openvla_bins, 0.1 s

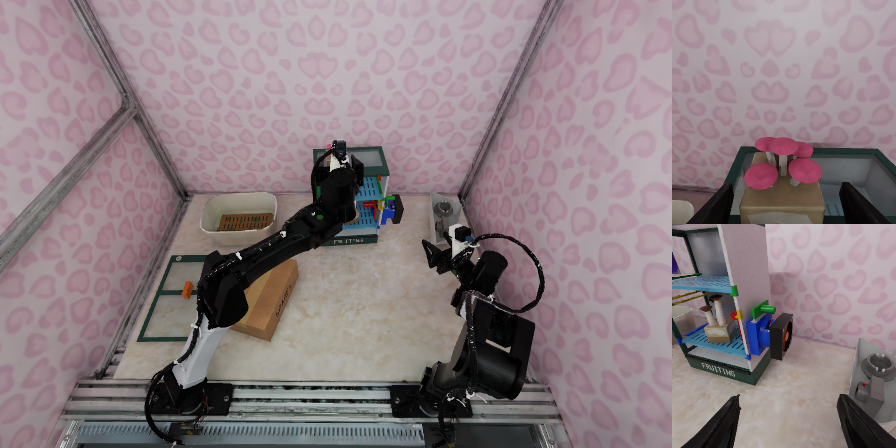R 292 46 866, -41 -64 65, 91 -30 28, 71. L 4 -172 807, -8 -78 62, 100 -8 3, 77. Camera 880, 0 -64 -77

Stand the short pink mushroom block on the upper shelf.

128 128 128 128 128 128 199 128 128 128 128 128 128 215
